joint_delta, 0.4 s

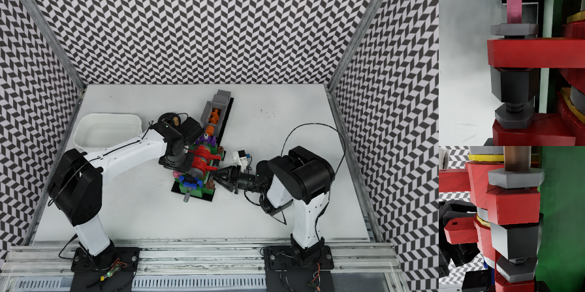R joints 28 113 18 86 -46 82, 254 -35 73, 27 96 -12, -3 -11 -99, 22. L joints -41 104 79 -58 -9 -25, 287 88 80, 18 3 -98, -26 -96 -8, 24. Camera -119 -39 880, 52 -1 -85, -1 -100 1

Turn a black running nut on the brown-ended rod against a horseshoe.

R500501499501500500521 L500499499502503501515
